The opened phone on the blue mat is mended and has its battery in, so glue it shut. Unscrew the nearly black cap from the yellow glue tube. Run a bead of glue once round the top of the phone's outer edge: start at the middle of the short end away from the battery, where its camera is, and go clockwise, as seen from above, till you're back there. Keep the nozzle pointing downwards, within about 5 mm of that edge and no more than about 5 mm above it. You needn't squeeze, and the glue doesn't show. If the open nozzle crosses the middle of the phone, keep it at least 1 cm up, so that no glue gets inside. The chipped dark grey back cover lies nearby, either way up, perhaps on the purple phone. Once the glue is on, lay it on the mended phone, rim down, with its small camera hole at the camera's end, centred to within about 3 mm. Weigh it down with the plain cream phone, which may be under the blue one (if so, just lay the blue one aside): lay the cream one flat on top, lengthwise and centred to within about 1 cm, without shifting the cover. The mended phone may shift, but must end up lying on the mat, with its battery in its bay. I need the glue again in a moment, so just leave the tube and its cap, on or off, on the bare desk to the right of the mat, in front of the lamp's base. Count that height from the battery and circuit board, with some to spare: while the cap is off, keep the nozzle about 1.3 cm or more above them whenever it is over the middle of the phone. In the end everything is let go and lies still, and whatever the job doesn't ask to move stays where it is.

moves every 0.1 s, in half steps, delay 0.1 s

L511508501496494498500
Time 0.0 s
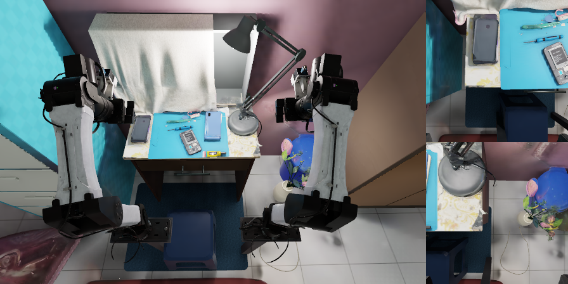C559 R563639359500589547600499503095 L426638358501589546600500499095

L521516501495488496500
L542534505489476490492
L556548507486464487492
L542536509489466490495
L540538513489458490495
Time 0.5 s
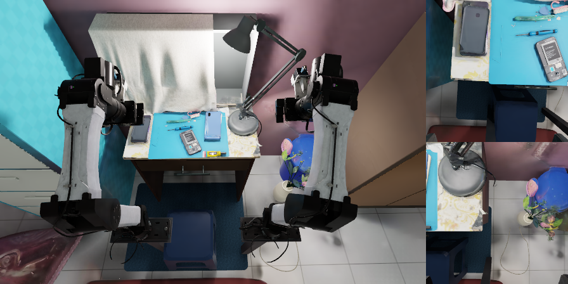C559 R563639359500589547600499503095 L435643357502592540600496505087

L541542515490452489495
L539540512489458490500
L546544511488456488495
L547546513488452488495
L540540510489458490500
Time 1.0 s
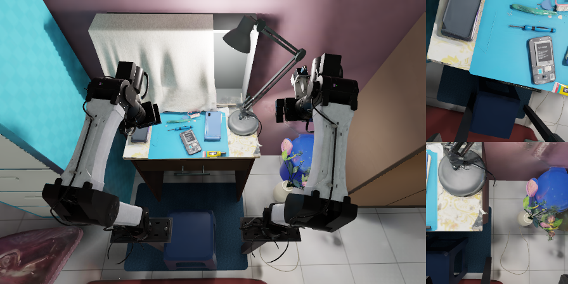C559 R563639359500589547600499503095 L444650359500595532597492524080

L546546511487456490495
L550548511487454490495
L542542509488458492500
L549546508486458491500
L551548509485454489500
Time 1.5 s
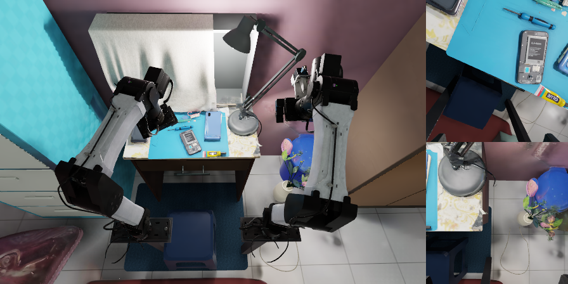C559 R563639359500589547600499503095 L456660360500597523588489547074

L544542505488460492500
L553546505485458489491
L558550503484456488491
L549544504485462489495
L556546504484460488495
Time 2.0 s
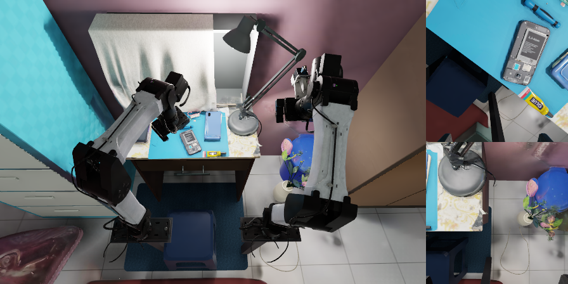C559 R563639359500589547600499503095 L466668362501599515574490566065

L560546504485456486500
L552538503485462489500
L560542504485462486500
L564542506483458485500
L557534505486464487500
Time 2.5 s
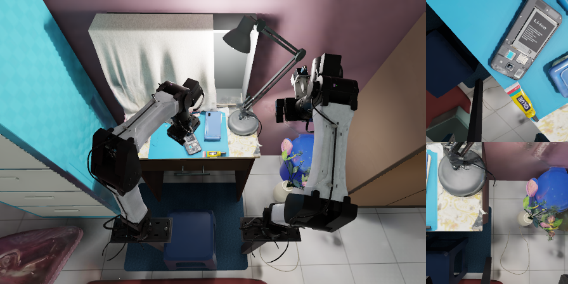C559 R563639359500589547600499503095 L476678363504600506557492582061

L564536506485462486491
L568538506485458486491
L557532505486464487500
L562540505484462488500
L561538502482460487500
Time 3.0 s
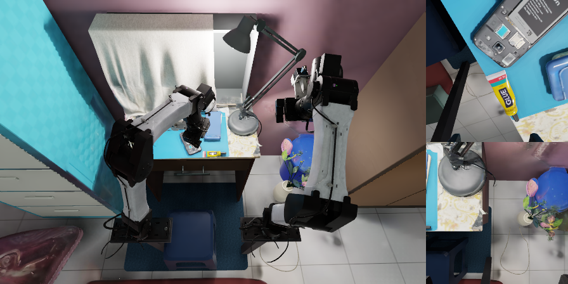C559 R563639359500589547600499503095 L488686364511599500539495592052

L558536503484464488500
L548538501485470489500
L535534501488476492500
L527534500490480493500
L520536496490484497500
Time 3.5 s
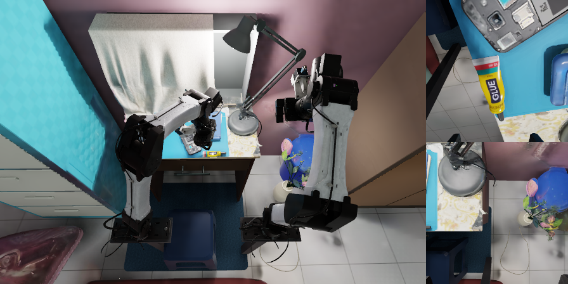C559 R563639359500589547600499503095 L496693366518598498521499598052

L515536492490488497500
L510530487489492499500
L504528487488494501500
L501528485490496502500
L499532484490498502500
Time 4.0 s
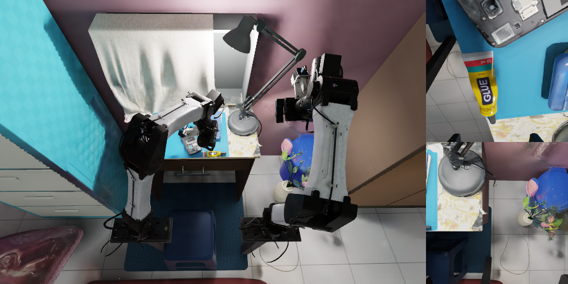C559 R563639359500589547600499503095 L499696367521598498516498599052

L497534483489498504500
L499532484489498504500
L498526486492498503500
L497522483492498503500
L497516483492498503500
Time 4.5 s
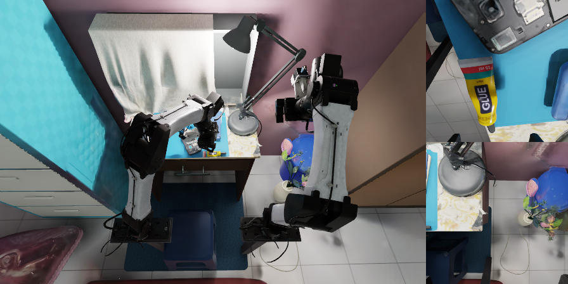C559 R563639359500589547600499503095 L499700368521598498515499599052

L496512485492500503500
L496512485491500505500
L497512483489500504500
L497510483489500504500
L497510483489500504500
L497510483491500505500
L496510485491500505500
L496510485492500503500
L496510485491500505500
L494510484491500505500
L494510484491498505500
L496510485492498503500
L494510484491500505500
L494510484491500505500
L494510484491500505500
L494510484491500505500
L494510484491500505500
L495510487492500503500
L496506489493500501500
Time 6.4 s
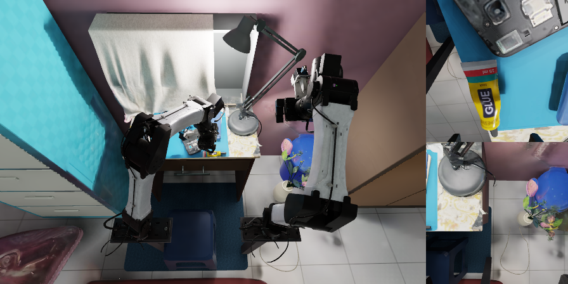C559 R563639359500589547600499503095 L499701367520598497515500599052

L499502493
L498500495
L500500496
L499500497
L500506496
L500512496
L501518494497500501495
L502524492497500501495
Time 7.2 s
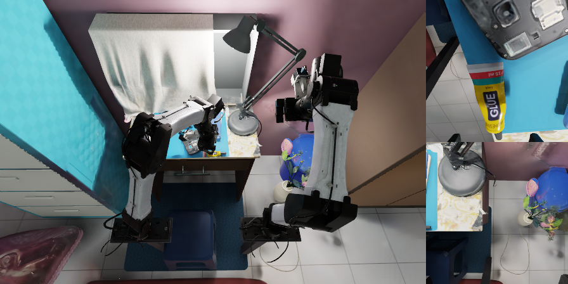C559 R563639359500589547600499503095 L499702366520598495516502599051

L503524493
L503522495
L504520497
L502520496
L502522496
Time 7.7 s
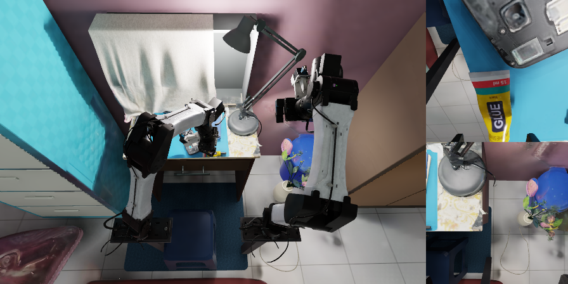C559 R563639359500589547600499503095 L499705365519598494516503599048

L502524496
L503520499498500499500
L503522499
L503522499
L503520499
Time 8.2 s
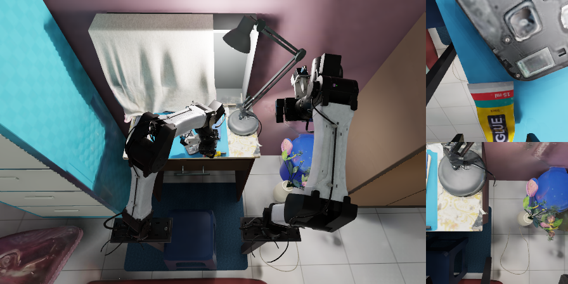C559 R563639359500589546600499503095 L499708364519598493516504599048

L501520498
L501522498
L501518498
L501520498
L501520498
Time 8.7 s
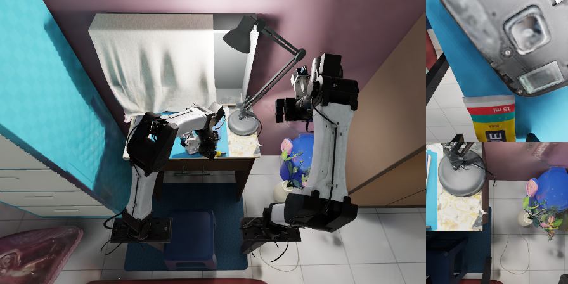C559 R563639359500589546600499503095 L499711364519598493516504599048

L501522498
L500500500
L500500500500500500500
L500498500
hold
L501498503500500500460
L501498503500500500460
L501498503500500500473
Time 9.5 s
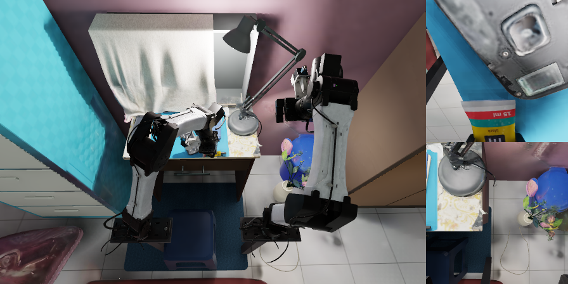C559 R563639359500589546600499503095 L500711364519598493516504599028

L501498503501500498474
L501498503501500498474
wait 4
R491504500499502506495 L501482503
R480508499499502515495 L502466501
R461518499498504528491 L494438504503502499490
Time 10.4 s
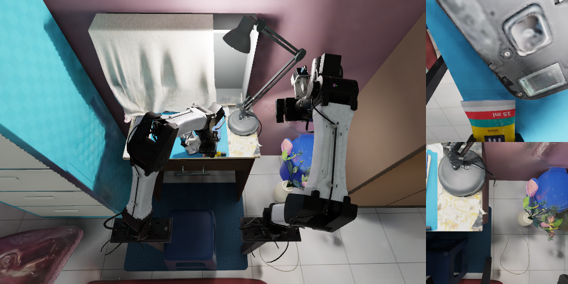C559 R563639359499589546600499503092 L500711364519598493516504599027

R441524498497508543494 L488412507504506500490
R447516499500506538500 L488416506505506498490
R446506501504506537494 L468410511509510500490
R445500503506508538494 L447414514509514500490
R439504502505508540500 L432410521511520501490
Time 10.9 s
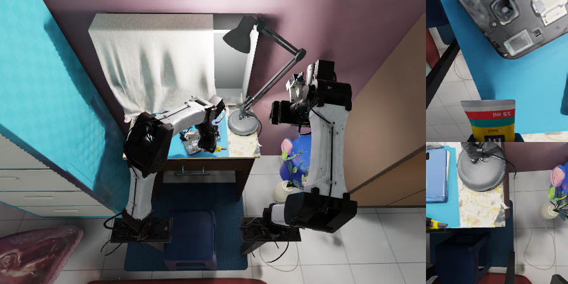C559 R557644358487590542599515499082 L500702365519598493519503598027

R437506501503508544494 L429408524513524500490
R437506503503508544494 L430406522515530501490
R438504504503508544500 L432410516517532501490
R434502504504506546494 L430414517518536504490
R434502504505508549494 L426416516520540505490
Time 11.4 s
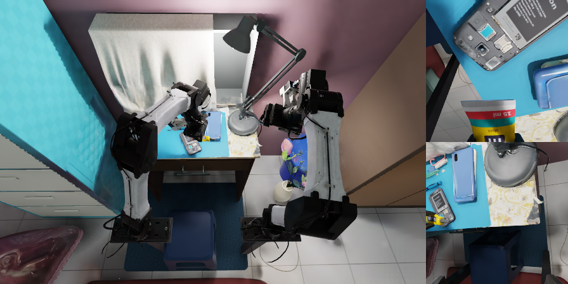C559 R546649358468585542592538493073 L487688371520598496533497594027

R438498504505506545500 L433422515520538505490
R437498506505506545495 L431422516521540503490
R436496509506508547495 L431420516521542503490
R439496506505506545500 L434424517521538503490
R435496507505508549494 L439426513521536503490
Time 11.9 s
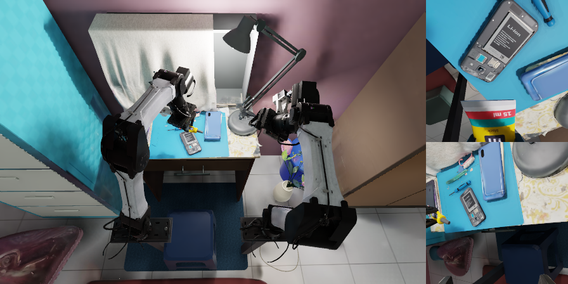C559 R536654357451576543580559487064 L475678376519598501552489585027

R428496508505508554494 L445430509521536503490
R420500506505510560491 L461444503516526503490
R418498510506510563494 L475456501513518502490
R420492515507510563491 L486468498510510503490
R421486518507510563494 L490472497508506502490
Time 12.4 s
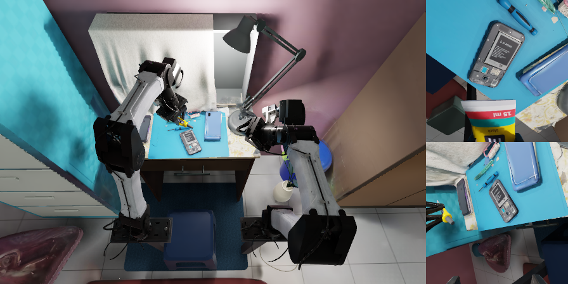C559 R523662356434560545558579480052 L468671378519598503564485575027

R423482518509510564492 L491472500511502501490
R423478518508512566494 L490472502511502501490
R424474519510512567491 L490472502511500501490
R426466520513512566494 L490472502511500501490
R429462524515514567492 L490472502511500501490
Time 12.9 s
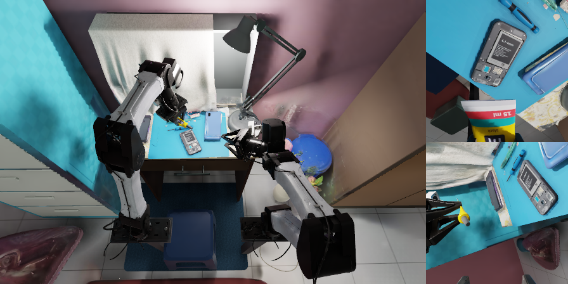C559 R509670355422540547530591472040 L468671377519598503566485574027

R432462525513518566494 L490472502511500501490
R440454533515518556500 L490472502511500501490
R451438538520518547500 L490472502511500501490
R463428540523516540500 L490472502511500501490
R473436534522514533500 L492476503509500500490
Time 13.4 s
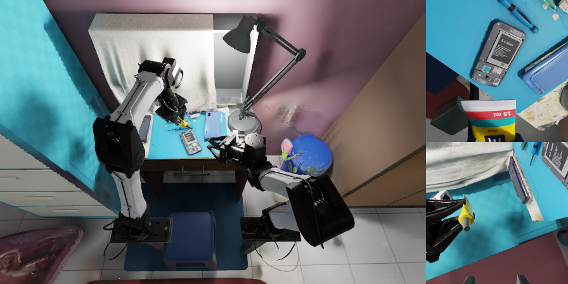C559 R493674357416517551499595468032 L468670377519598504566484573027

R484448524517512526500 L494484504
R487456518516508518500 L496494505
R490460517514506513500 L498500504
R487468518511504510500 L498500504
R484470519509504509500 L498500504
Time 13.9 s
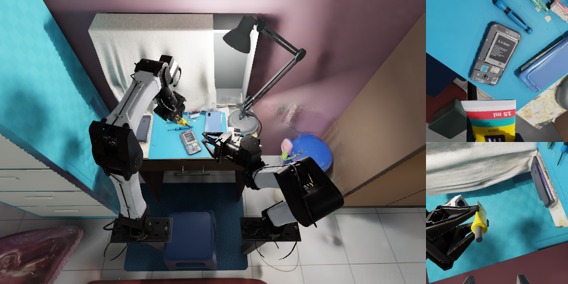C559 R489671360417507555489595472032 L467668377519598507566482573027

R482466520512504508500
R482468520512504508500
R487468518510504507500 L498500504
R492470516510502507500 L498500504
R496470513510502507500
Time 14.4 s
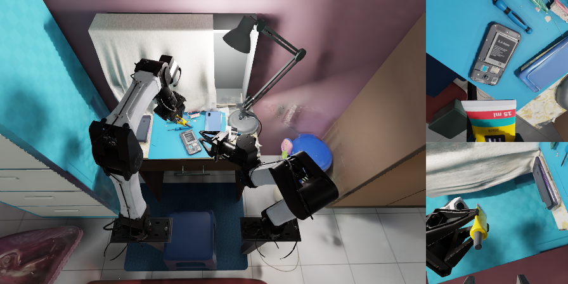C559 R487671361417506556488595472032 L467668377519598507566482573027

R495472511508502506500
R496472509508502506500
R497472510508502506500 L500504500
R496472509508502506500 L500504500
R496472509508502506500 L500504500
R496472509508502506500 L500504500
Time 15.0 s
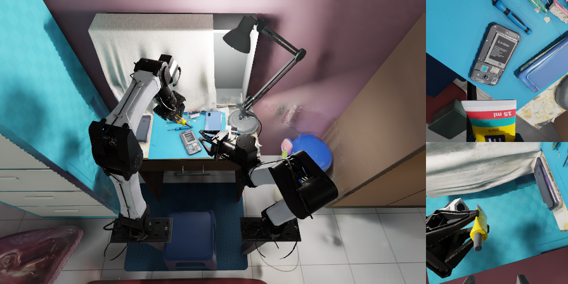C559 R487671362417505556488595473032 L467667377519598507566482573027

R496472509508502506500 L500504500
R497472507508500506500 L500504500
R497474507508500506500 L500504500
R497480505506500505500 L500504500
R497480505506500505500 L500504500
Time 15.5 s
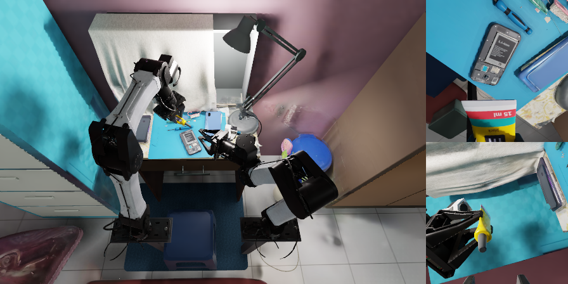C559 R486669362417504556487596474032 L467667377519598507566482573027

R497482505507500503500 L500504500
R497482505507500503500 L500504500
R497484505505500503500 L500504500
R497482505505500503500 L500504500
R497484505505500503500 L500504500
R498484504505500503500 L500504500
R498484504505500503500 L500504500
R498484504505500503500 L500504500
R498486504505500503500
R498484504505500503500 L500504500
R498486504505500503500
R498486504505500503500
R498484504505500503500
R498486504505500503500
R498484504505500503500
R489484510503502504500
R476482517502502505500
R464482525499502506500
R462486528495504506500
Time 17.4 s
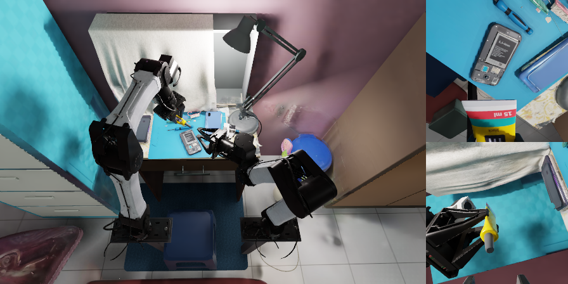C559 R485668363417503556486596474032 L467667377519598506566482573027

R467488527495506506500
R479492521496506505500
R483498521496506503500
R486502520
R484500519
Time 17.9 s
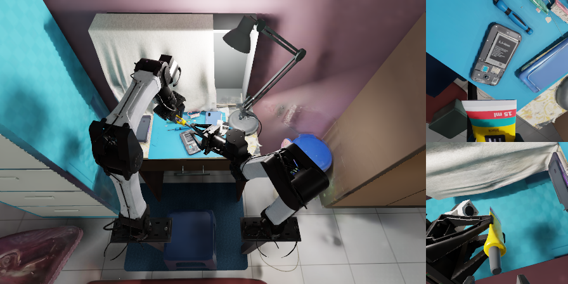C559 R479666366418502557483595473032 L467667377519598506566482573027

R483498516
R487496514
R487496514
R486498515
R489498515
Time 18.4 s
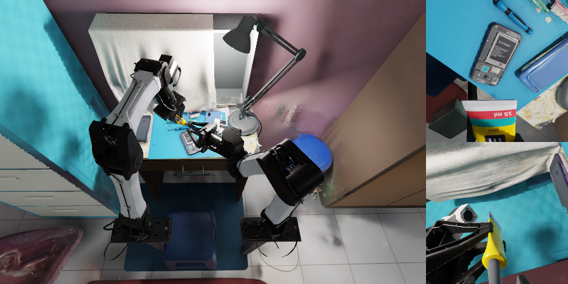C559 R476667369418502558483595473032 L467667377519598506566482573027

R491498509
R495500506
R497500505
R497500505
R497500505
R497500505
R497500505
R497500505
R497498505
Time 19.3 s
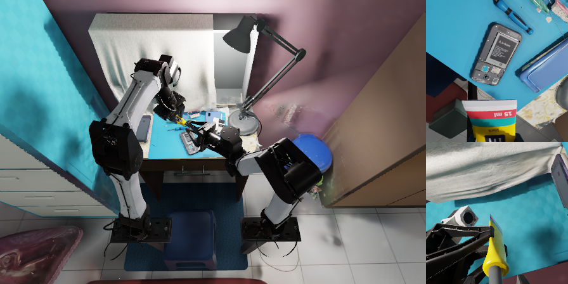C559 R475667370419502558482595473032 L467668377519598506566482573027

R498498504
hold
hold
hold
R500502500500500500467
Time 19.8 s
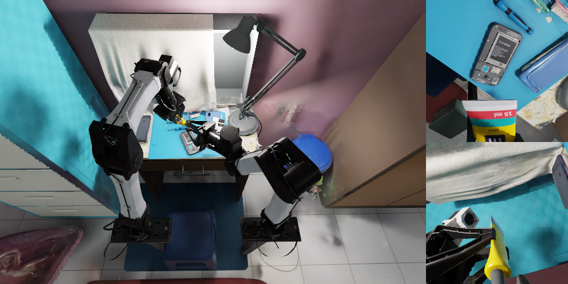C559 R475666370419501558482594473032 L467668377519598506566482573027

R500500500500500500467
R500500500500500500488
R500496500500500500490
R500496500500500500490
R500498500500500500490
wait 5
R500498500540498472490
R500498500577498446490
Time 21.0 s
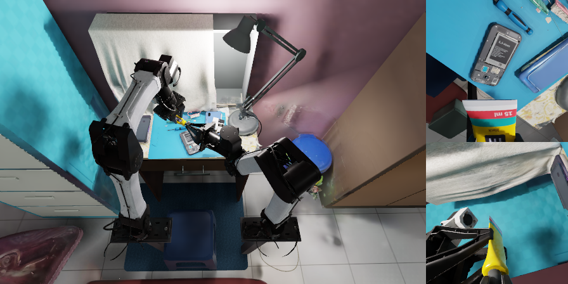C559 R474667370419502558483595473010 L467668377519598506566482573027

R500498500610498422490
R501498498628498408490
R499498497639496400490
R497500496642496397490
R498500495643496395490
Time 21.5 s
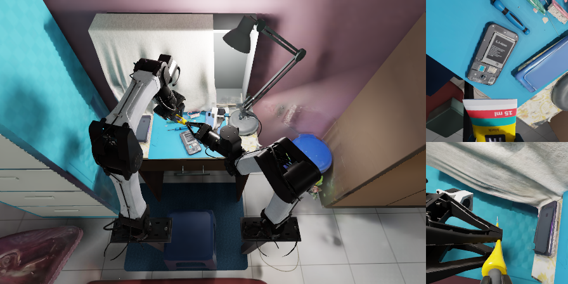C559 R475667372420502559526591532010 L467667378521597507564481574027

R498502495644496394490 L495502497502504505490
R498502495644496394490 L495502497502504505490
R498504495643496395491 L496500498
R500504496643496395491 L497500496
R500504496642496397491
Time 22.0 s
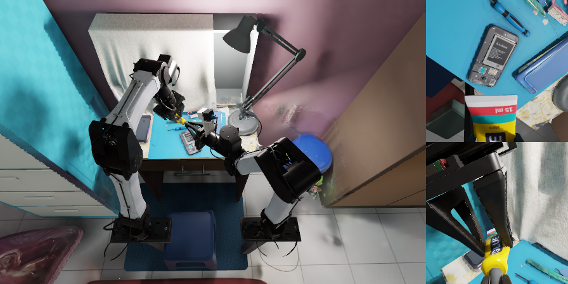C559 R476667372420503559559511580010 L467668378520598507565481573027

R499504497642496397491
R499504497642498397491
R503502495616498416491
R508502493591498435491
R514500489571498449491
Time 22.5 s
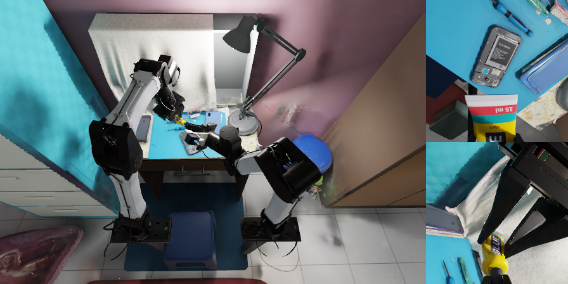C559 R476666372419503559539428558010 L466668378519598507567482572027

R518500486560498458491 L502496501
R523500480556498462491 L502494501
R527498480553500463491 L502494501
R530498479552500465491 L502494501
R533498478550500464491 L504494502
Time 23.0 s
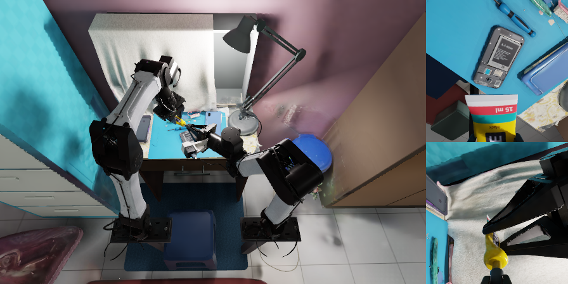C559 R477666371419504559515405527010 L466668377518598506567483573027

R536496475549498466491 L504494502
R535496473546498469491 L504492500
R528500474536496475491 L506492501
R523504475528496478491 L506492501
R520504476524496483491 L506492501
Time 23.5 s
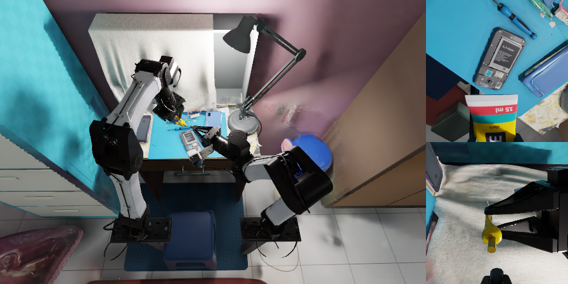C559 R483664368421503561496400498010 L466669377516598506567484573027

R521502475520496485491 L506492501501498494490
R521504475519494487491 L506492501501498494490
R520504476518494486491 L506492501
R520504476517496488491 L506492501
R515502478513496491491 L506492501
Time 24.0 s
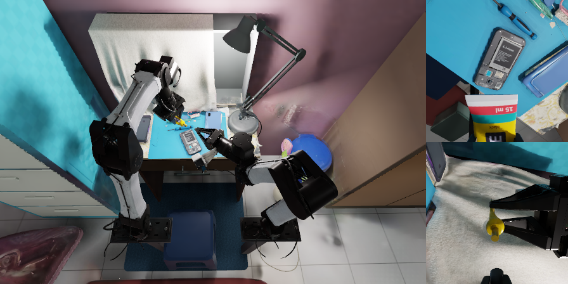C559 R486664366421502561487402487010 L466669377516598506566484573027

R509502482508496493491 L506492501
R507504486504496495491 L506492501
R506506487 L504494500
R506504487 L504494502
R506504487 L502494501
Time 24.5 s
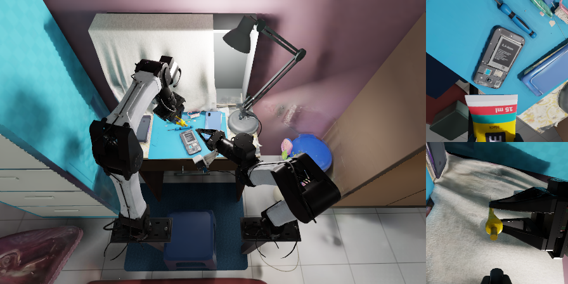C559 R486664365420502561484403483010 L466669377517598506566484573027

R506504487 L502494501
R506504487 L502494501
R506504487 L502494501
R505504489 L502494501
R503504493 L502494501
R503502495 L504494502
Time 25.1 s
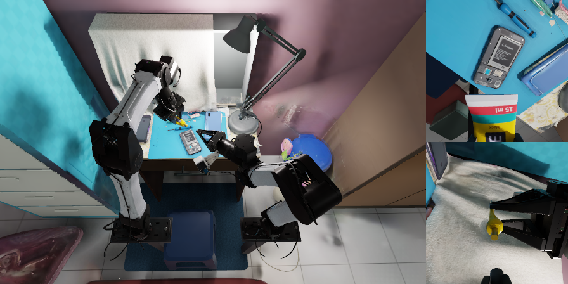C559 R487664364420503560484403483010 L466669377517598506566484573027

R504502497 L502494501
R502502496 L502494501
L501494503
L502494501
L501494503
L502494501
L501494503
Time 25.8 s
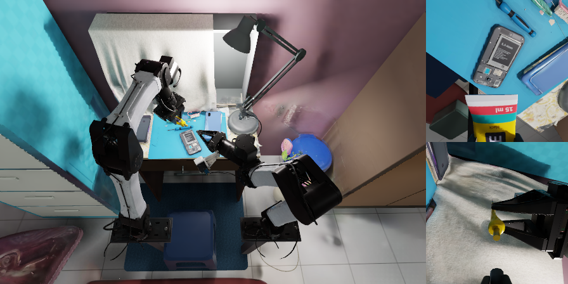C559 R487665364420503560484403483010 L466669377518598506566484573027

L501494503
L501494503
R500496500 L502494501
R500496500 L502494501
R500496500 L501494503
R500496500 L501494503
R504498500496500505491 L502496501506504501490
R507502499490502506491 L505498498513508502490
R515508496476506513491 L509506495524516505490
R521512492463508518491 L514512493534524507490
R528520493452510521491 L518512500543530512490
